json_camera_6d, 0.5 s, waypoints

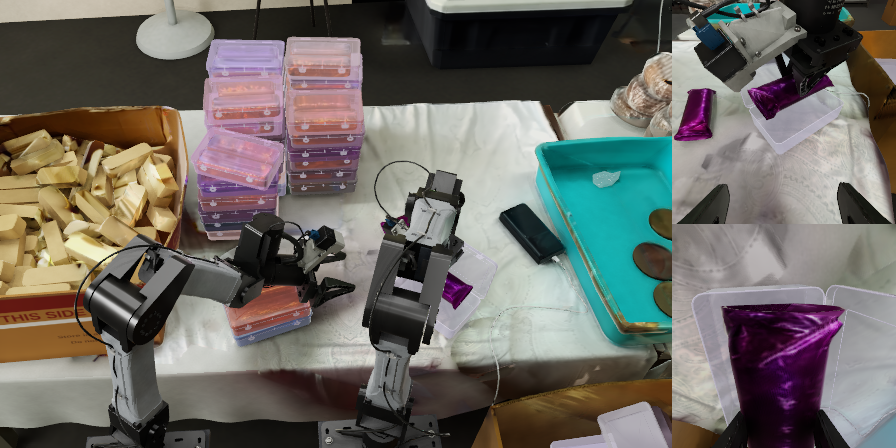R 191 95 1270, 16 50 85, 66 -69 28, 43. L 15 90 1233, 92 7 39, 21 76 -61, 71. Camera 1138, 1 -64 -77
{"right": {"position": [0.191, 0.095, 1.270], "rotation": [-0.729, -0.520, 0.444, 0.665, -0.693, 0.280], "gripper": 0.043}, "left": {"position": [0.015, 0.090, 1.233], "rotation": [0.337, -0.644, -0.687, 0.207, 0.762, -0.613], "gripper": 0.071}}

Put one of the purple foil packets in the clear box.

{"right": {"position": [0.199, 0.098, 1.264], "rotation": [-0.739, -0.518, 0.431, 0.655, -0.703, 0.279], "gripper": 0.040}, "left": {"position": [0.016, 0.090, 1.232], "rotation": [0.337, -0.644, -0.687, 0.205, 0.762, -0.614], "gripper": 0.070}}
